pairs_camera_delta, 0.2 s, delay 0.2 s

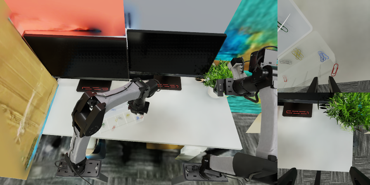R 379 -12 640, 0 11 99, 100 2 -1, 92. L -1 116 836, -2 57 82, 97 20 -11, 20. Camera 838, 1 -57 -82

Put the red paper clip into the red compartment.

R: position x=+0 y=+0 z=+0 | L: position x=+20 y=+3 z=-4 rotation rx=-0.5 ry=+3.2 rz=+4.9 grip=+1
